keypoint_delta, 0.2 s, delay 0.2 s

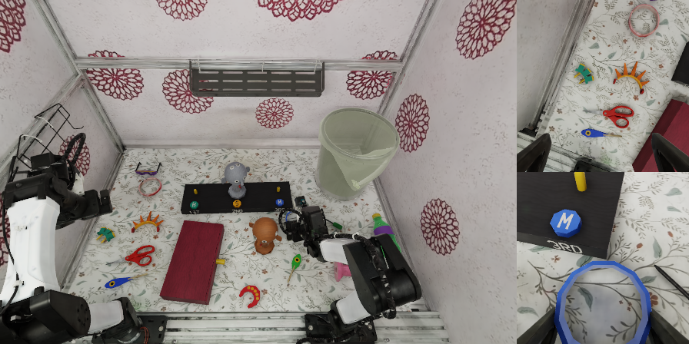R 153 858 471, -17 70 70, 97 -1 25, 79. L -469 644 382, -14 93 34, 93 0 38, 95. Camera 887, 1 77 64, 100 -1 0

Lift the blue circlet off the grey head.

R499512493509501498487502495 L500500500
